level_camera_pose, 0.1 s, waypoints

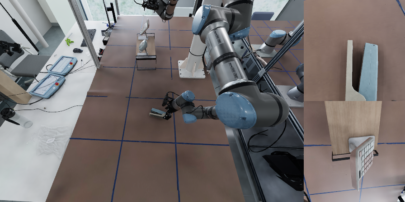R -25 564 1408, -19 85 49, -98 -21 -2, 88. L 103 949 530, -41 91 11, 27 0 96, 85. Camera 1007, 0 83 57, 100 0 0
R494641602481585549402479498088 L526737382459591511527500596085

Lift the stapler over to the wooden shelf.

R494641602481585549402480498088 L522744384459591512528500596084
